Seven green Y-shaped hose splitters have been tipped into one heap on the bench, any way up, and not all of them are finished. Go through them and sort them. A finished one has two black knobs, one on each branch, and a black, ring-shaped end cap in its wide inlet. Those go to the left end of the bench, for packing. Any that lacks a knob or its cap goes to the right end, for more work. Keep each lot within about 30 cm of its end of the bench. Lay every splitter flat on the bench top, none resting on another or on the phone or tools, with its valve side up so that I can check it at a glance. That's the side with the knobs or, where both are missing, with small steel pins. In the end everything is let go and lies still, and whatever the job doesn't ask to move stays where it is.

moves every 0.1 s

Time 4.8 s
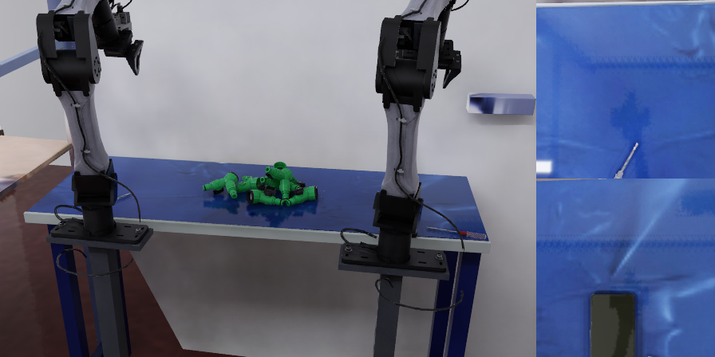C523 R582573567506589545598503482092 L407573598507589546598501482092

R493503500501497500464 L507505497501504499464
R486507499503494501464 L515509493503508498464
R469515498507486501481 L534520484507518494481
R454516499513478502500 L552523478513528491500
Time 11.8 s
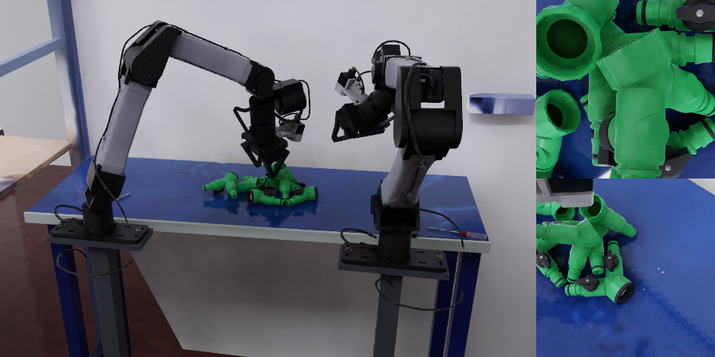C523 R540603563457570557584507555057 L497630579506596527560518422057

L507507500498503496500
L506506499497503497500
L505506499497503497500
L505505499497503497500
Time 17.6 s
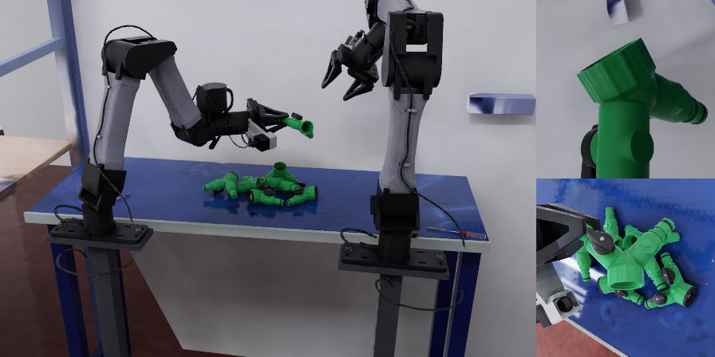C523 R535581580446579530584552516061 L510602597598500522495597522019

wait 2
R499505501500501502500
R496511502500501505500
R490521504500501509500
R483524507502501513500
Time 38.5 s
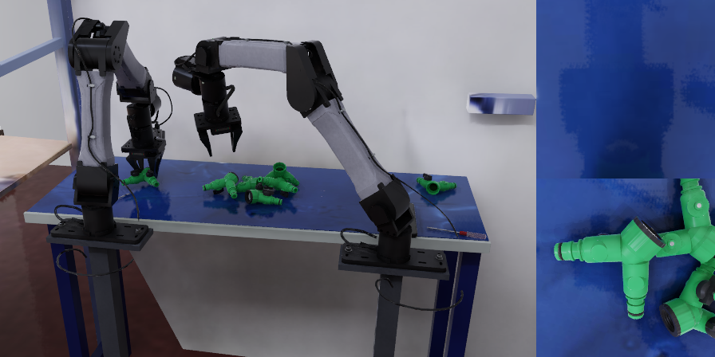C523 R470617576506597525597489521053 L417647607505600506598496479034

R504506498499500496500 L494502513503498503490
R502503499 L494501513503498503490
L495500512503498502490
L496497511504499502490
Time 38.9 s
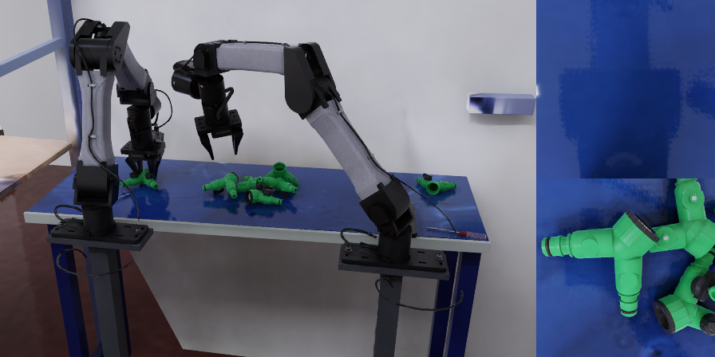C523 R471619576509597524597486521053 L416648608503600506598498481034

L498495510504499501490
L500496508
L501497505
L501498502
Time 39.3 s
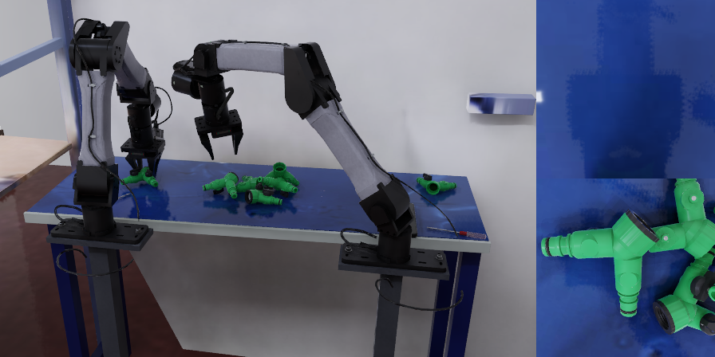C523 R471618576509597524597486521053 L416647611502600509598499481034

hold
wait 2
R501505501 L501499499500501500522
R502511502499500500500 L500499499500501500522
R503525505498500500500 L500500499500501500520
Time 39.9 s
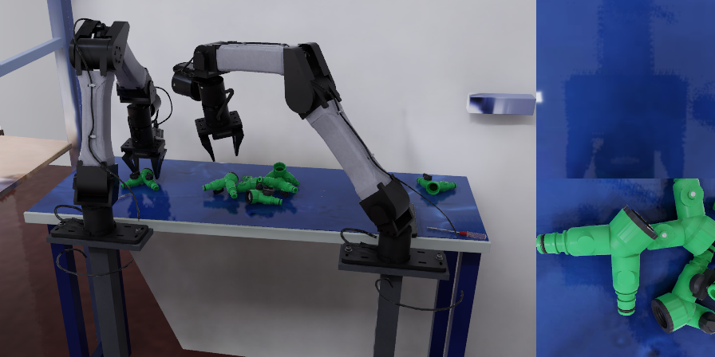C523 R471620575511597523596484521053 L416647611502600509598499481054

R504536509497499500500
R503546513497499502500 L501493499
R502550517498499503500 L500487499
R500550518499499504500 L500467498
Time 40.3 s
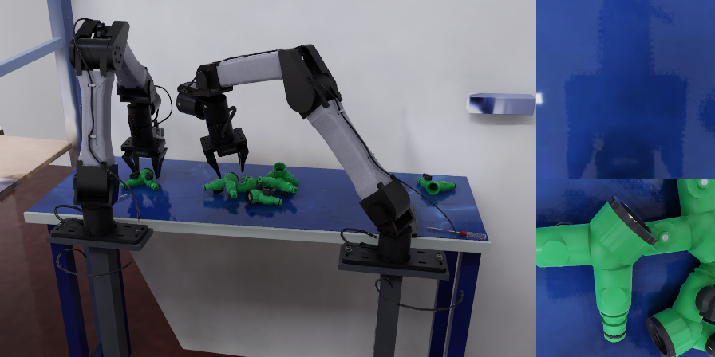C523 R475632576515597520596481521053 L416646612503600510598499481055

R496547516500499505500 L500449493
R493541513500498505500 L498433482
R493534511499498505500 L496427472
R494526509499498505500 L495443465495500500500
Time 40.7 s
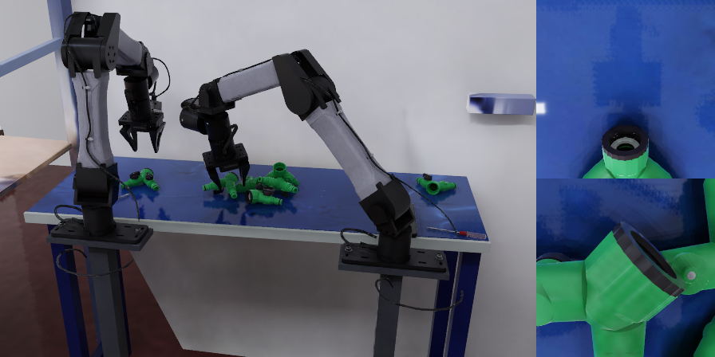C523 R475642579513597521596482522053 L416626612503599516598500481055

R497520507499499504500 L494461464493500501500
R498516504498499504500 L495483470492501501500
R498514502498499503500 L496494477493501501500
R499513502498499503500 L497497485495501500500
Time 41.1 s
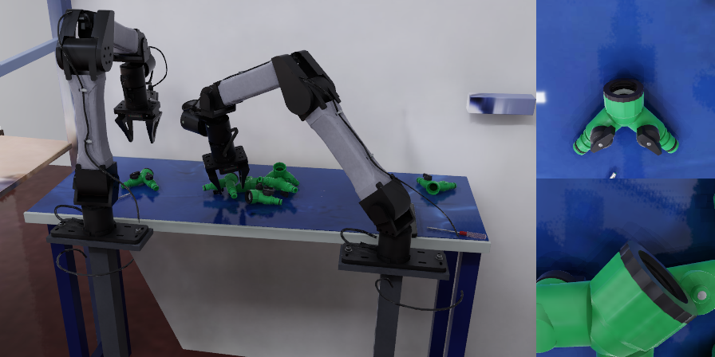C523 R474643580512597522596483522053 L415620606503599511598499482055

R500513501497499502500 L498496490
R500512501497499502500 L498496491
R500512501497499502500 L499496492
R500511500497500502500 L499496494
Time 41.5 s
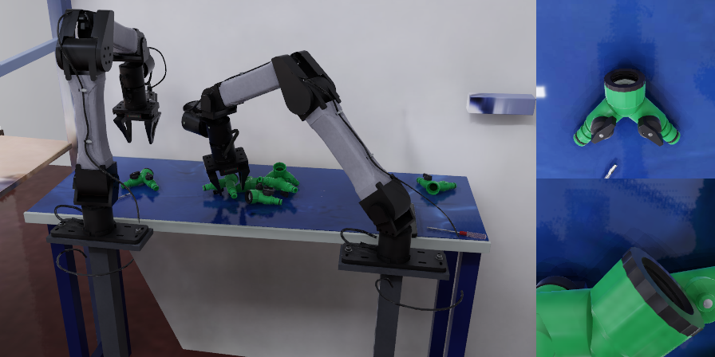C523 R474645581511597521596484522053 L414620605502600509598499482055

R500508499 L500496496
R498504499 L500498498
R498500499
hold
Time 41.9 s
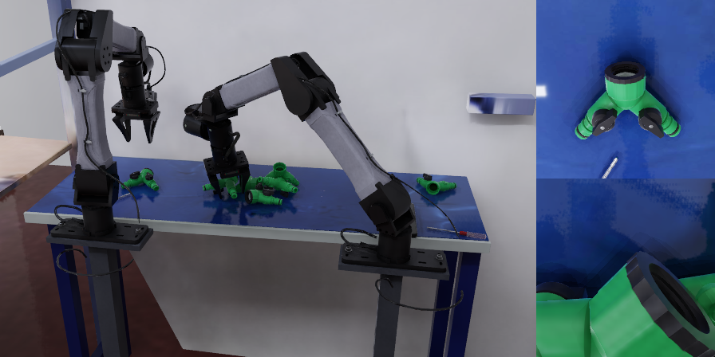C523 R474647581510598519596486522053 L414619604502600509598499481055

hold
hold
hold
R500499500501500500460
R500499500501500499460
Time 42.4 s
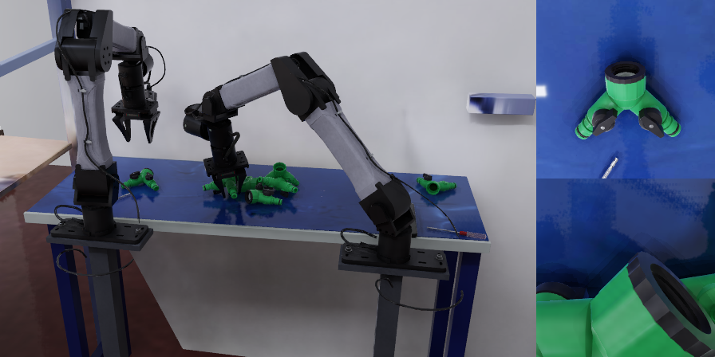C523 R474647581510598519596486522028 L414619604502600509598499481055

R500499500501500500465
R501499500500500499479
R501499501500500499479
R501499501500500500479
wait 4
R500495500 L506496498500497496493
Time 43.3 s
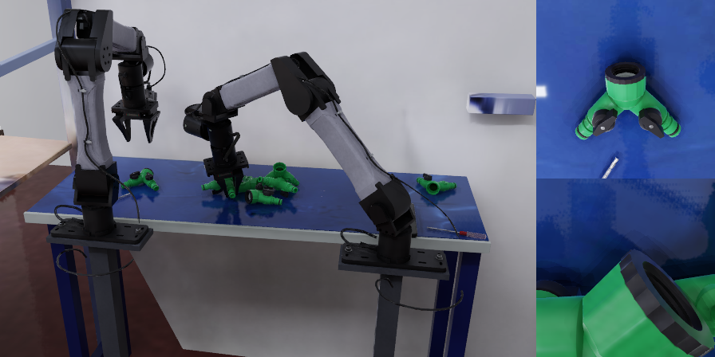C523 R474647581510598519596486522022 L414619604502600509598499481053

R500491500 L511491496500495492493
R499478501 L525479490500490482495
R499465501 L537469484499485473500
R499447501501500502490 L549459478496482464500
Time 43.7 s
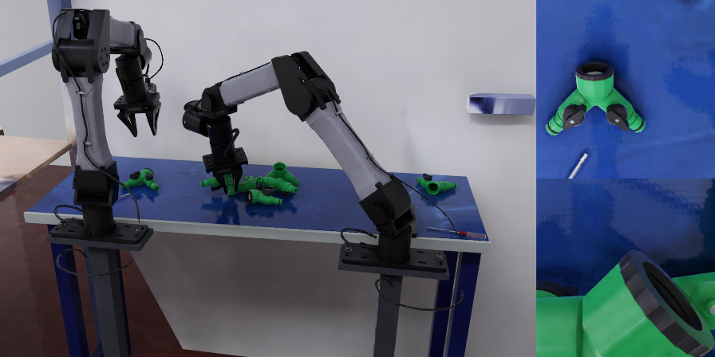C523 R473643581509598520597487522022 L420613602516598512598485488048

R502436500501500504490 L557455475492480458500
R507435498502501512490 L562454473487482454500
R511433498503502521490 L564453472484484452500
R513438500506503533490 L565451472480487452500
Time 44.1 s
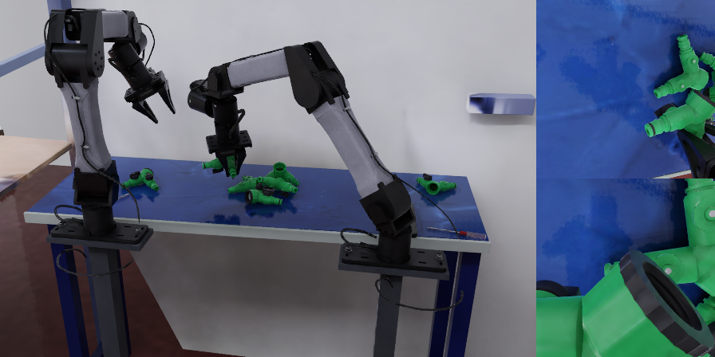C523 R476631580502598519598494521022 L435599596551585513585448507048

R507446507511503543490 L566447471479491452500
R497455513516500549490 L563448472476496455500
R487458518520497552490 L561449472476501457500
R480454522525493553490 L548459478479503465500
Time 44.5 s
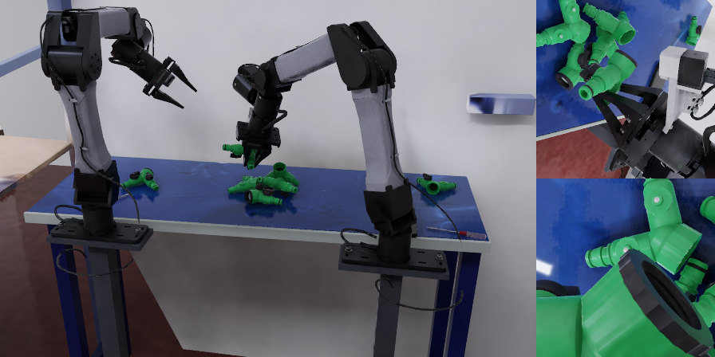C523 R486626579469591527595527515021 L452587589579561502559423524048

R478447523529490553490 L537466484483503472500
R478438524534487551490 L523477491489502481500
R479431524539485550490 L515485495493502487500
R481426523543483547490 L510491496496502491500
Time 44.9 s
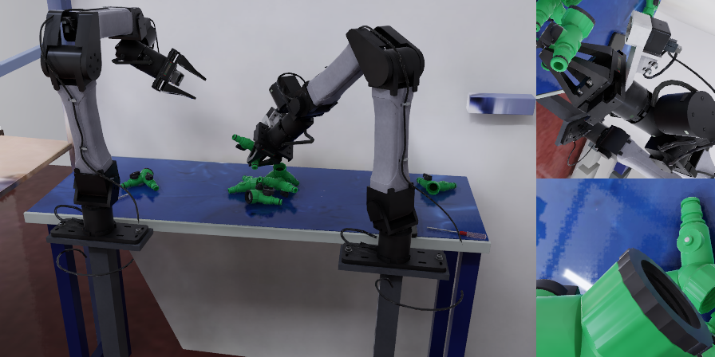C523 R487625582437567539577558526021 L457581587588548497546417532048

R485423520547482545490 L508494497497502493500
R488421517549481540490 L508496498498502494500
R490421513550481535490 L507496498498502495500
R492433507544483527490 L506498498499502496500
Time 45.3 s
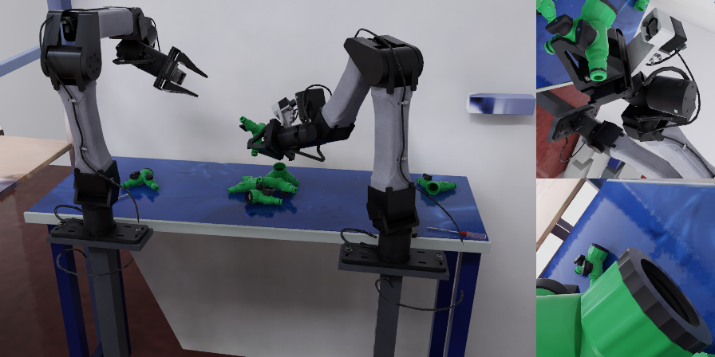C523 R486616589417530547554566552021 L459579586589545496544416532048

R494442500537485520490 L504500498499502497500
R494448496529489515490 L502502499
R494455494523491511490 L501504499
R496466494517494508490 L500504500
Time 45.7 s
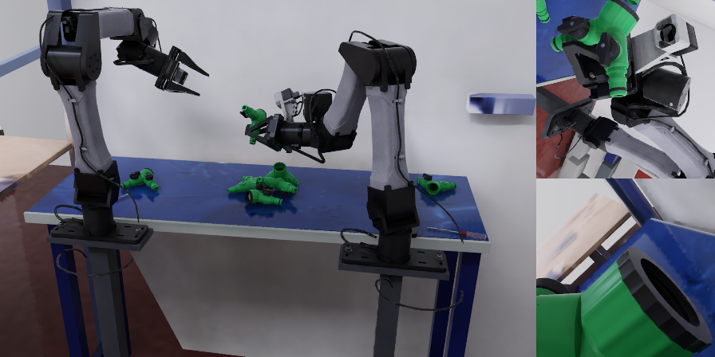C523 R485608590411512545542561568021 L459579586590542495542415532048

R498474494513495505490 L500504500
R498479495510496504490 L500503501
R499481495509496504490 L500502501
R499482496509497504490 L500502501
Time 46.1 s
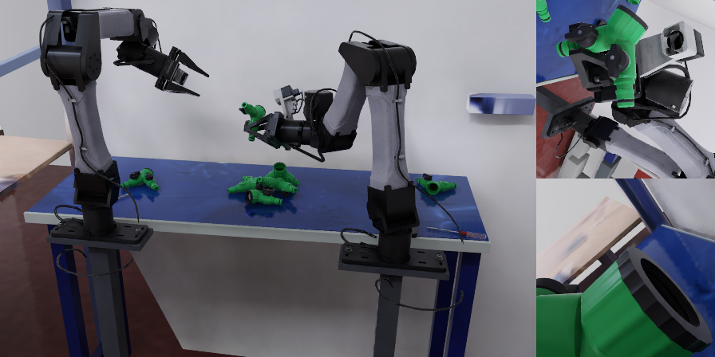C523 R485606589410508542539558571021 L459579586590542494542415532048

R500484498508498503490 L500502501
R500489499505499502490 L500502501
R500493500503500501490
R501496500
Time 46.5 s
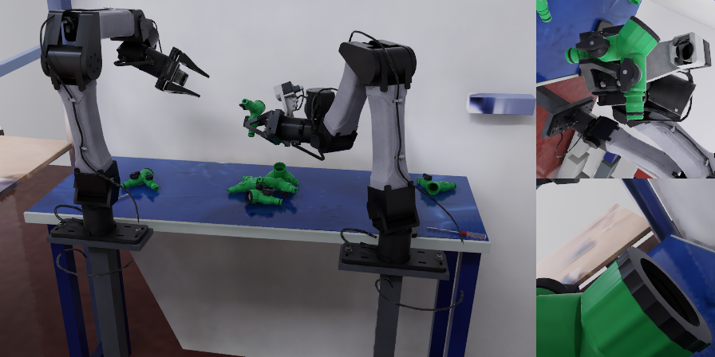C523 R484603588409504541536555575021 L460579586590543494542415533048

R500497500
R500498501
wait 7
L502501499
L505502498499499500500
L513503496498498500500
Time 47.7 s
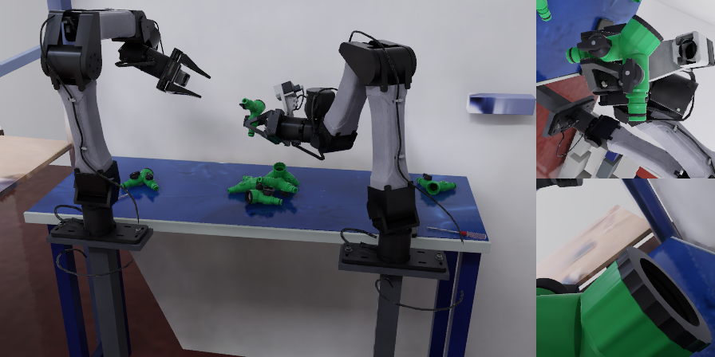C523 R484603588409504541536555575021 L461580585590542493542416533048

L519504494497497499500
L526502493498496498500
L530500495500494497500
L535502501501493497500
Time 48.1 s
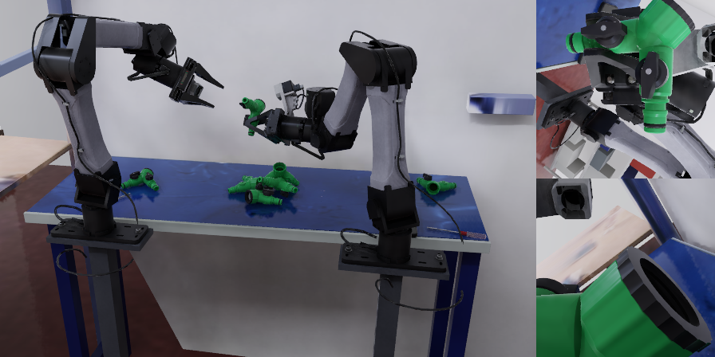C523 R484603588409503541536555575021 L470585580590541488543417537048

L538503506502493497500
L537502511503492497500
L536501513504492497500
L530500515504491497500
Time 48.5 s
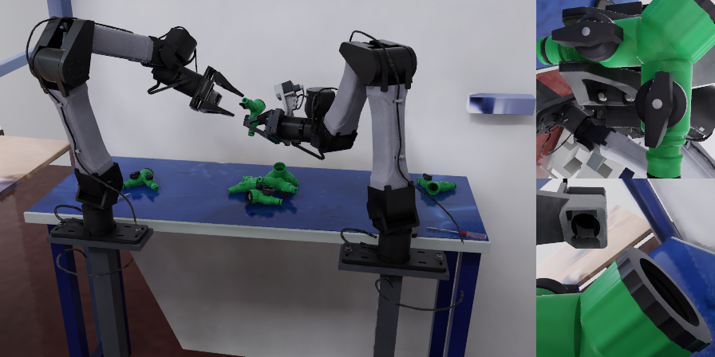C523 R484603588409504541536555575021 L481589577591540488542417538048

L525500516504492497500
L517500516503492498500
L512499515503493498500
L507497513503494498500
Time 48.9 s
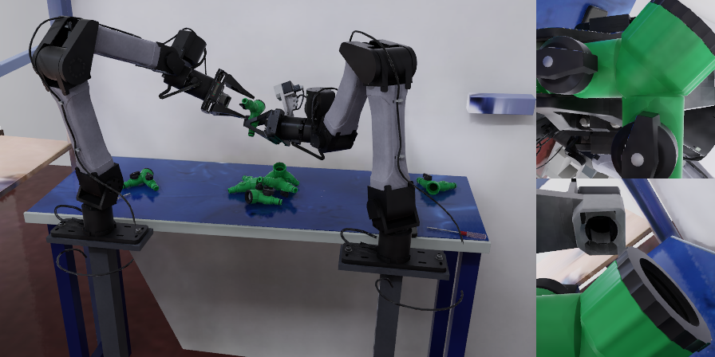C523 R484603588409504541536555575021 L486590579591540491540417538048

L504497511502494499500
L502497510502495499500
L502497509502496499500
L501497508502496499500
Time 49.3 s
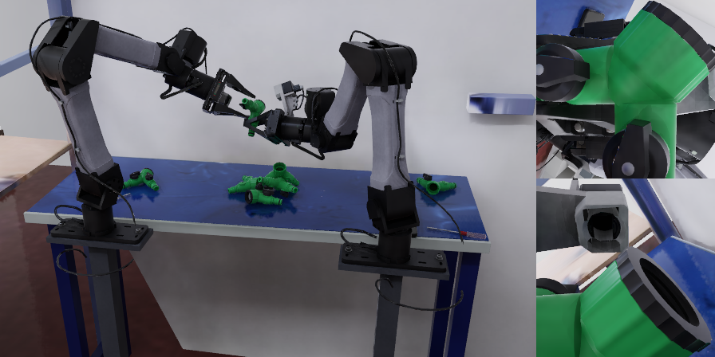C523 R484603588409504541536555575021 L487590579592539492539416538048

L501498508502496499500
L501498507502496500500
L500498505501497500500
L500498503
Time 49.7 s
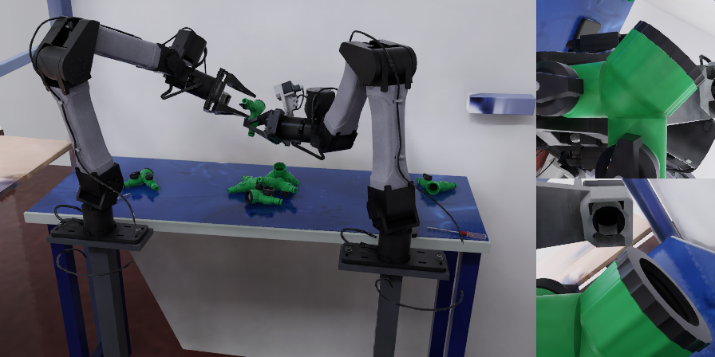C523 R484603588409504541536555575021 L487590581592539495538416539048

L500498501
hold
hold
hold
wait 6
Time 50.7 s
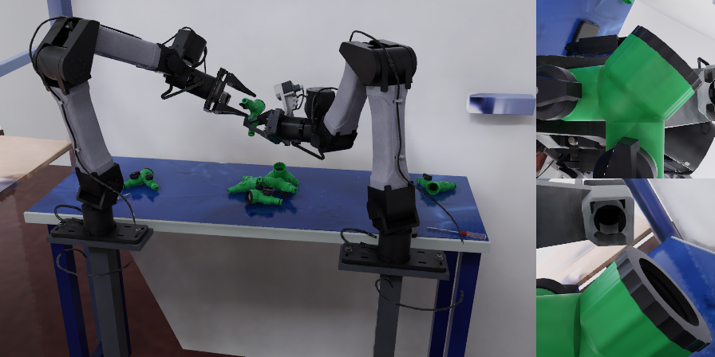C523 R484603588409504541536555575021 L487590581592539496538416539047

L500499499501501500460
L500499499501501500460
L500499499501501500473
L499500499500501500480
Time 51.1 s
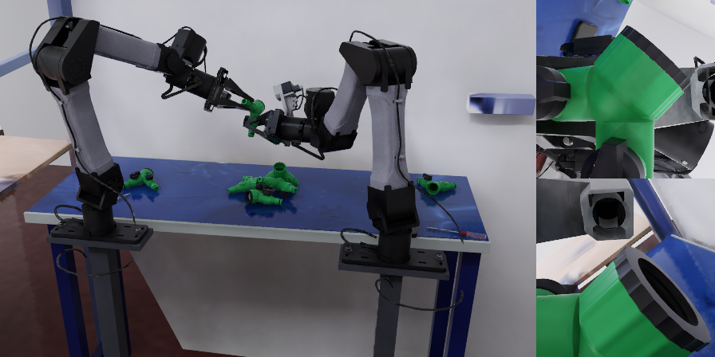C523 R484603588409505541536555575021 L487589582592539496537415538021

L499500499500501500480
L499500499500501500480
hold
hold
hold
L500500498
L500500498
L500500498
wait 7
R501499500500500501522
R501499500500500501522
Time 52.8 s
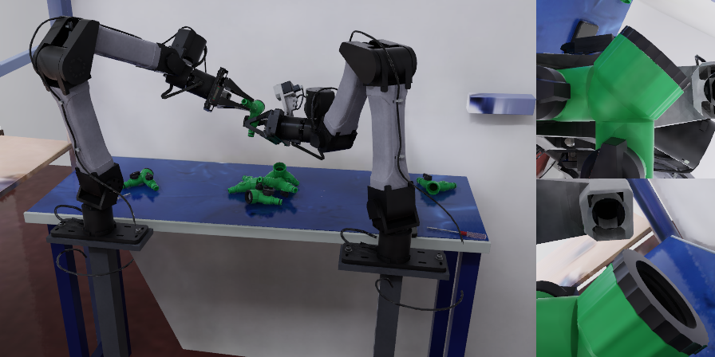C523 R484603588409504541536555575032 L487590581592539495538416537021

R501499500500500501519
R501502500 L501497503
R500504499 L502496504
R500504499 L502496504
R500504499 L502496504
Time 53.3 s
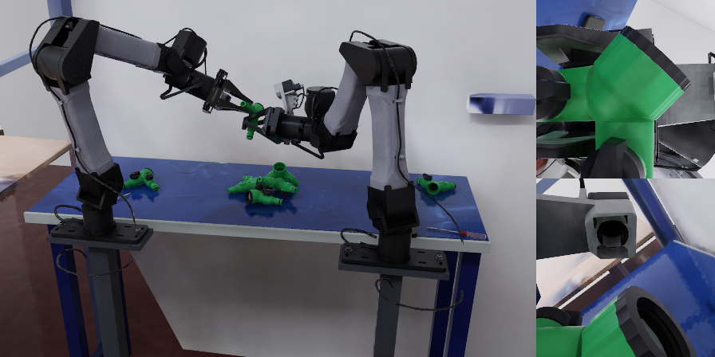C523 R484602588409502541536555575042 L487590580591540493539416538021

R500504499 L502496505
R505504497 L498497506
R509504495 L494498506
R516505491500501496500 L481498508502498501490
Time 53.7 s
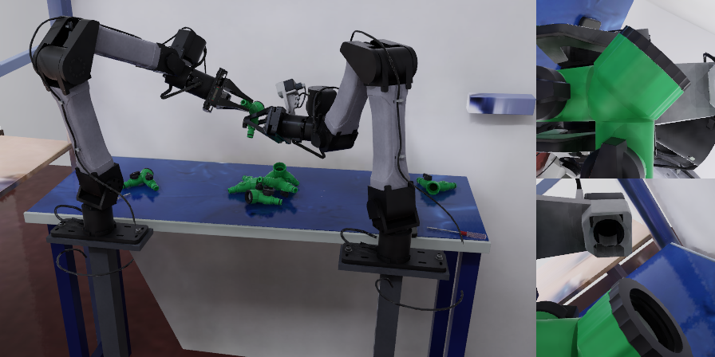C523 R486601589410502543537555575042 L486590581592539495538416538021

R520508486500501494500 L469497511503497502490
R514514485501501486500 L453503514510493506490
R507523487500502478500 L443507514516491510490
R497532490499502468500 L435519517524488517490
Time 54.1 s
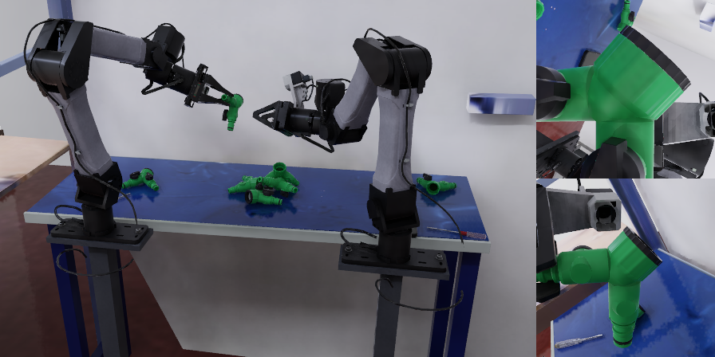C523 R491598587412507547544546577042 L473588589591541509537412532021

R493538494499502461500 L430536521527485525490
R488540497500499456500 L427551526526483533490
R490543497501497452500 L425555529525484537490
R494547495501494447500 L422553531523486541490
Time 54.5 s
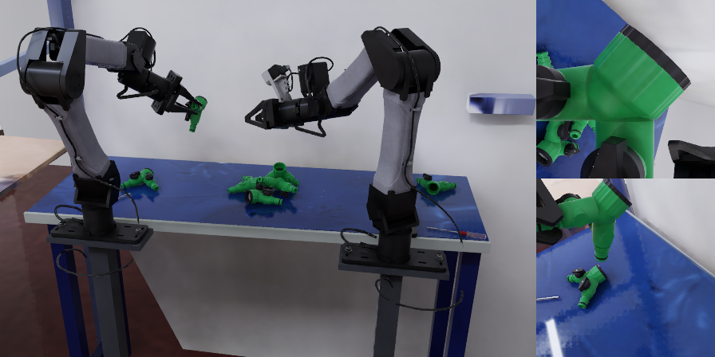C523 R486600589419533549557522580042 L451597598574555537553417517021

R497548492501490444500 L420551531522488544490
R498550490500485442500 L419549531518491547490
R500558489498481440500 L419549530515493549490
R503562485496476438500 L419548531511496550490
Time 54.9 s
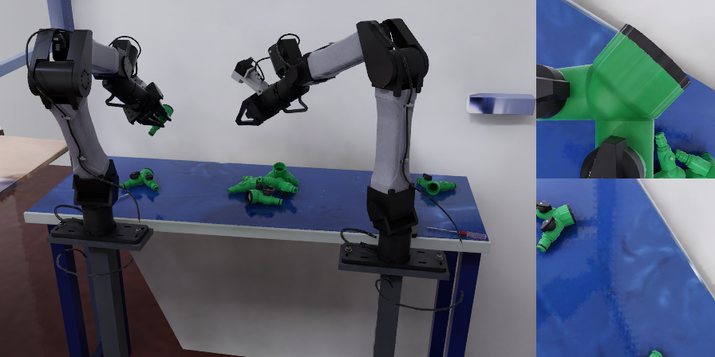C523 R480602592436562546549487586042 L429609607544570556580441510021

R506560482496472437500 L418549531507497550490
R508554480495468437500 L420545531503499550490
R510550479494464437500 L421540530501501549490
R513548478492463439500 L426537528499503546490
